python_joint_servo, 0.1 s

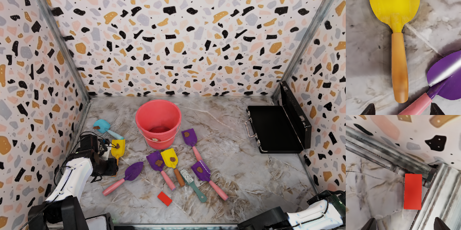R joints -73 46 28 -39 -3 -10, 72 -511 90, 23 -49 -84, -89 -45 2, 59. L joints 13 71 41 -44 9 11, 242 329 77, 32 -11 -94, 0 -99 12, 52. Camera -132 58 876, 65 0 -76, 0 -100 0
right.servo_j([-1.265, 0.805, 0.484, -0.685, -0.054, -0.176])
right.gripper.move(0.059)
left.servo_j([0.218, 1.247, 0.708, -0.771, 0.165, 0.183])
left.gripper.move(0.052)

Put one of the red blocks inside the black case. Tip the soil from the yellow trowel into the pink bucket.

right.servo_j([-1.320, 0.816, 0.465, -0.669, -0.086, -0.211])
left.servo_j([0.206, 1.260, 0.735, -0.758, 0.145, 0.131])
left.gripper.move(0.053)
